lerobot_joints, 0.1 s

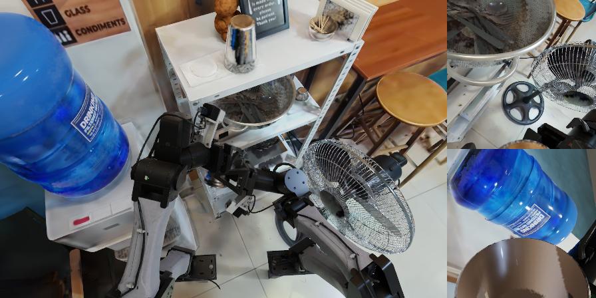R joints 28 57 32 47 -51 -116, 195 60 -142, 15 96 24, -70 -7 71, 63. L joints -17 70 102 -72 29 -1, 244 38 -102, 50 -65 -57, -59 -74 32, 73. Camera -83 47 458, 50 0 -87, -5 -100 -2
{"right_j1.pos": 27.8, "right_j2.pos": 56.8, "right_j3.pos": 32.5, "right_j4.pos": 46.7, "right_j5.pos": -50.8, "right_j6.pos": -116.3, "right_grip.pos": 68, "left_j1.pos": -16.7, "left_j2.pos": 69.9, "left_j3.pos": 102.0, "left_j4.pos": -71.9, "left_j5.pos": 29.4, "left_j6.pos": -1.0, "left_grip.pos": 80}

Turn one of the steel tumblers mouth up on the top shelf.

{"right_j1.pos": 27.0, "right_j2.pos": 56.7, "right_j3.pos": 32.3, "right_j4.pos": 47.2, "right_j5.pos": -51.1, "right_j6.pos": -116.0, "right_grip.pos": 24, "left_j1.pos": -16.8, "left_j2.pos": 70.0, "left_j3.pos": 102.7, "left_j4.pos": -72.6, "left_j5.pos": 29.3, "left_j6.pos": -1.3, "left_grip.pos": 81}
